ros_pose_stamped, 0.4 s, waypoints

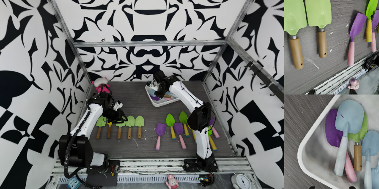R 454 -71 177, 40 7 -91, 79 -53 31, 38. L 236 177 172, -1 -64 -77, 0 -77 64, 37. Camera -120 64 884, 63 -1 -78, -1 -100 0
right_pose: {position: {x: 0.4537, y: -0.0709, z: 0.1773}, orientation: {x: 0.852, y: 0.481, z: 0.195, w: 0.071}}
right_gripper: {position: 0.0375}
left_pose: {position: {x: 0.2360, y: 0.1767, z: 0.1721}, orientation: {x: 0.941, y: -0.001, z: -0.007, w: 0.338}}
left_gripper: {position: 0.0374}

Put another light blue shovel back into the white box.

right_pose: {position: {x: 0.5233, y: -0.1045, z: 0.0638}, orientation: {x: 0.919, y: 0.365, z: 0.150, w: 0.011}}
right_gripper: {position: 0.0381}
left_pose: {position: {x: 0.2360, y: 0.1768, z: 0.1720}, orientation: {x: 0.941, y: 0.000, z: -0.007, w: 0.338}}
left_gripper: {position: 0.0376}
